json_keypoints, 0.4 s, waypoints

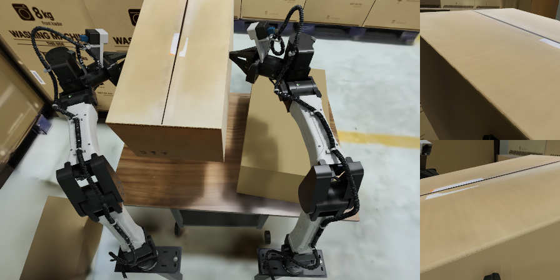R 469 -33 441, 43 90 0, 90 -43 0, 0. L 486 269 429, 69 -73 1, -73 -69 4, 0. Camera -117 5 891, 55 3 -83, 3 -100 -2
{"right": {"points": [417.4, -140.7, 441.3, 460.4, -28.2, 441.2, 478.4, -36.9, 441.2]}, "left": {"points": [403.6, 356.0, 427.4, 478.8, 261.9, 428.9, 493.4, 275.7, 428.2]}}

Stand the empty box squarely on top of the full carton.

{"right": {"points": [414.1, -143.0, 446.7, 458.4, -31.1, 444.1, 476.3, -39.9, 443.2]}, "left": {"points": [394.3, 338.5, 454.7, 466.8, 242.5, 459.2, 481.7, 255.8, 459.7]}}
